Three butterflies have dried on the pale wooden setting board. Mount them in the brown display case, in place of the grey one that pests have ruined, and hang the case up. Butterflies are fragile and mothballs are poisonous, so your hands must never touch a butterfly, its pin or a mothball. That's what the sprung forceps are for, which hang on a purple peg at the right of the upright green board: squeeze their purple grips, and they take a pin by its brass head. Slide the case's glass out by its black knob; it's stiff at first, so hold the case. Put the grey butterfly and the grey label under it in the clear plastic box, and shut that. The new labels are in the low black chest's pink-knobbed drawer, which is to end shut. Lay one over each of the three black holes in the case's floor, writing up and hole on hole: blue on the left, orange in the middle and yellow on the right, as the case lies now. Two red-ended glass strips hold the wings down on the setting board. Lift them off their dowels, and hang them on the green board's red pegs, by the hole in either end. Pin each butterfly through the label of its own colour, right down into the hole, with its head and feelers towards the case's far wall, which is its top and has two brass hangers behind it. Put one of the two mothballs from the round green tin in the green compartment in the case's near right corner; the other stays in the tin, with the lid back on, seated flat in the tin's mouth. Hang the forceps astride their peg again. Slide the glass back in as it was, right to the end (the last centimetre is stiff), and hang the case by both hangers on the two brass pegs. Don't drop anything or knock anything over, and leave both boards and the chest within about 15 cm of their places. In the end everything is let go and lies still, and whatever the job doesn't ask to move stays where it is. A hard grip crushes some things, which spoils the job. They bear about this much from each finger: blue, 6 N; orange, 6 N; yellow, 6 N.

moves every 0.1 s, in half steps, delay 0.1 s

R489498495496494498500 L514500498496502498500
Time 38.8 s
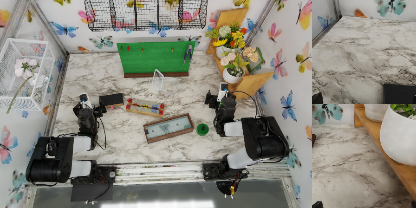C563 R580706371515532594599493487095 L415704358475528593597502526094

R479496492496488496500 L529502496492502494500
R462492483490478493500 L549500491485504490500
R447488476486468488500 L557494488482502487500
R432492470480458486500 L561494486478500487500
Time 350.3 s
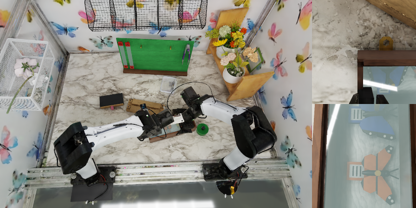C563 R521721328452586487473500596084 L490710320498596528597495526020

R501506498 L563496518506502479500
R503506499 L563496518506502479500
R503504499 L563496518506502479500
R503506499 L563496518505502476500
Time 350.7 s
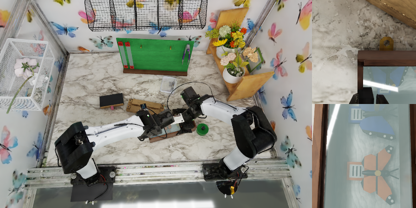C563 R521721328451586487473500596084 L490710320497596528597496526020

R501506498 L563496518505502476500
R503506499 L563496518505502476500
R503506499 L563496518505502476500
R503506499 L563496518505502476500
R500500500500500500490 L500500500500500500500
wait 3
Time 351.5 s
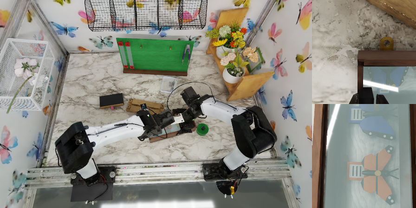C563 R521721328451586487473500596084 L490710320497596528597496526020

L498504495496500503500
L491506491496500504500
L488506487494500508500
L487508487491500509500
L487508487491500509516
L486508488493500510516
L483508489493500510509
L479508489494498513500
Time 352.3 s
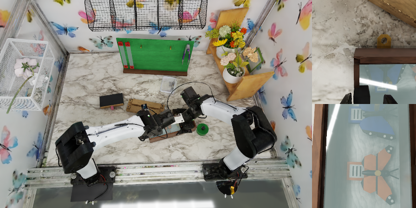C563 R521721328451586487473500596084 L491710319499596527597494525035

L476508490494498513500
L475508492494498513500
L475494492494498513500
L479478492496500509500
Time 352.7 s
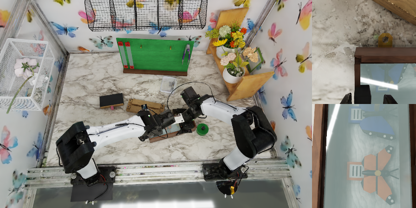C563 R521721328451586487473500596084 L490711318496597525597497525035

L484452496499500506500
L484432496
R498488499506500501490 L481414506504502500500
R498476499513502502490 L479404512511504496500
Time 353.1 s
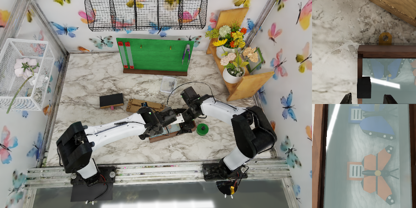C563 R521721328451586487473500596084 L491703319496597525597498525035

R498476499513502502490 L475426510510506498500
R496456503521504504490 L474428538520512496500
R496436507527504504490 L477428564529516492500
R495416511536506504490 L478422592540522491500
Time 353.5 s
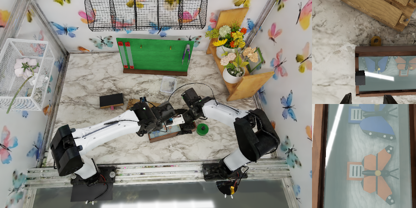C563 R521720327451587492475495597084 L490694322501595530597492522035

R489400517545506509490 L488414608548526488500
R484392523547508513490 L496418610552530490500
R483394525547508513490 L500424607551530492500
R484406528541508512490 L501436588545526496500
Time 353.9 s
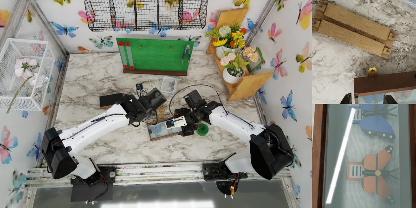C563 R522709326452587509476477594084 L488684339512587548598482508035

R482406531543510513490 L500438585544524497500
R479402534545510513490 L499438587546524498500
R477404533544508515490 L497446577541520498500
R473400540546508519490 L494442580545520500500
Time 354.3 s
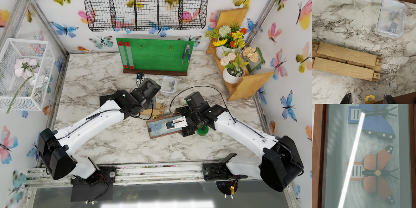C563 R522704327453586520477466591084 L488679349518579559598481497035

R470400546551510519490 L496436583547522501500
R470406546548510520490 L496438574545518500500
R466402550552510522490 L496434579547520499500
R463398555555512523490 L498434580548522502500
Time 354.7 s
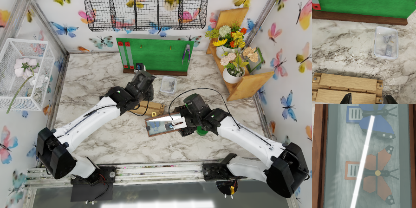C563 R520700329453583532478455586084 L488674360522569569598483486035

R464398554551510523490 L499438569544518502500
R460392558555510525490 L501432574547518501500
R457386563560512528490 L504436576549520505500
R460390558555510528490 L503448566543518504500
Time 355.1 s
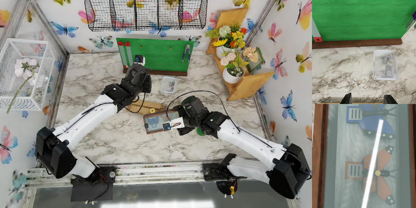C563 R518698332454578543479443579084 L487667370527556579596488476035

R458386562560510528490 L502454568542516505500
R455378567565512530490 L504454567544518506500
R447378574572512531490 L505456561539516506500
R443378579575512533490 L502458550536512504500
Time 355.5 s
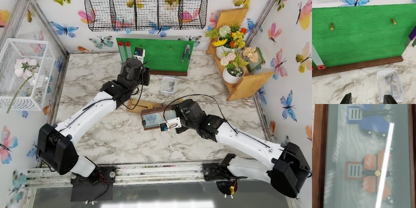C563 R514696336454567558480429567084 L486663380531543585595496468035

R439384586577512534490 L504466531528510503500
R440384589577514534490 L504470518522508500500
R450376573565512535490 L503478513516506499500
R461366556553512538490 L500486509512504499500
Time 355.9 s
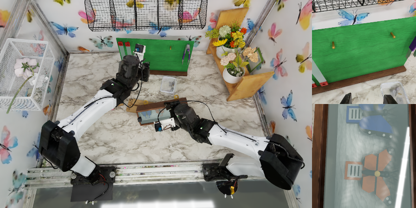C563 R509699343455557569479418553084 L487660383533538587594499465035

R469358545546510538490 L498490508509502500500
R463366551550510538490 L496490507509502500500
R457378555555510537490 L496492507507500499500
R458386553554510536490 L498494504505500498500
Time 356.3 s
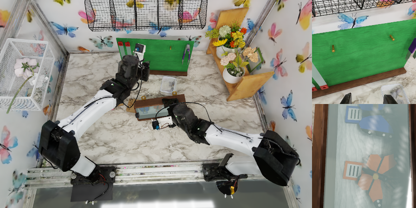C563 R507696346454548574482413545084 L486660383533536587593500464035

R462386548552510535490 L501492503
R465372547553510538490 L502494501
R470364543547510539490
R471366539546510538490
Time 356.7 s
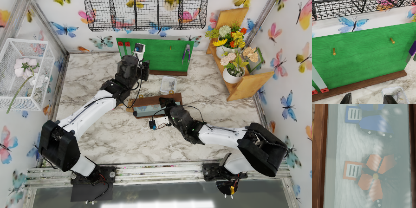C563 R504699350454541579481409537084 L487659384534534588593500464035

R472370538544510538490
R473378536542510537490
R474382534542508537490
R474378534544508538490
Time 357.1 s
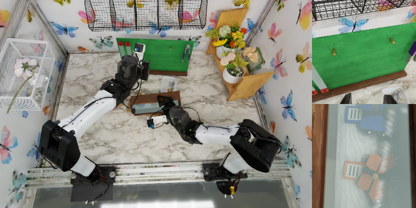C563 R502698352454535582482406530084 L487659384534534588593500464035

R475374532543508539490
R479374528539510538490
R484372523535508538490
R487374521531508536490
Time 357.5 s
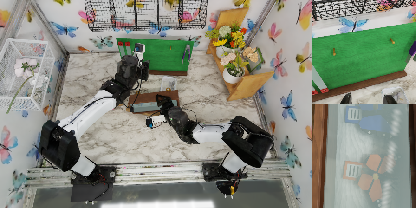C563 R501698354454531583482405525084 L487659384534534588593500464035

R487378521529508537490
R488380519529508537490
R488380519529508537490
R488384519527508536490
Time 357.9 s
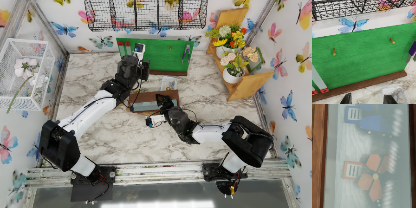C563 R501695354454527585485404523084 L487659384534534588593500464035

R487394516524504532490
R489406513521502529490
R492430507515502523490
R496460503509500513490
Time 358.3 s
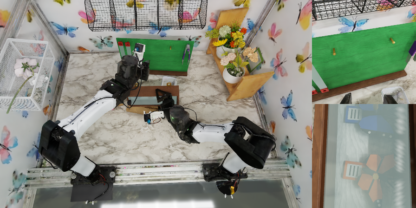C563 R499684356454515587496401514084 L486659384534534588593500464035

R497486501504500506490
hold
R498506499
R498508499
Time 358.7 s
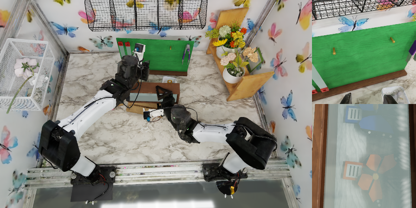C563 R499682357454511588499401512084 L486659384534534588593500464035

R498508499
R498508499
R498508499
R498508499
R498508499
R498508499
R498508499
R502508514
R504508529501500498490
R506508559503500499490
R508504582507502499490
R506496568509502500490
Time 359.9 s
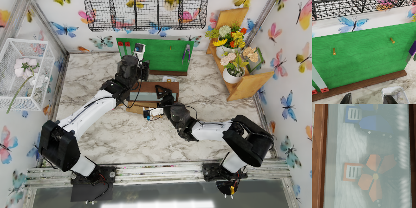C563 R499684363454513588498401513084 L486659384534534588593500464035

R504490567511500501490
R501486570513496502490
R496486565513494502490
R503490575513498500490
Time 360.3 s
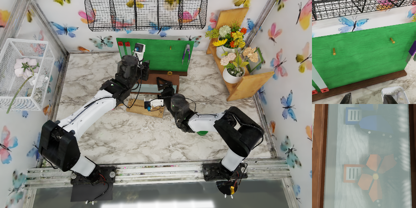C563 R500684374455509589500401510084 L486659384534534588593500464035

R508492578513498500490
R502492568512498499490
R504494572512498499490
R504494572512498499490
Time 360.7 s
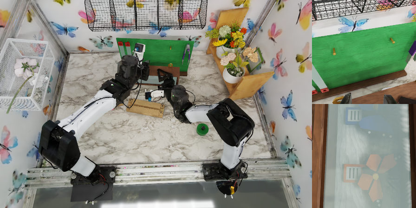C563 R501685385456506590501400507084 L486659384534534588593500464035

R502494564512496499490
R506496559510498498490
R506498550508498497490
R503496539506498496490
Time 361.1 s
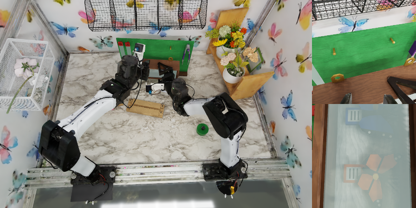C563 R501685395456502590501400503084 L486659384534534588593500464035

R503498535506498496490
R504502531
R507506530
R508510529
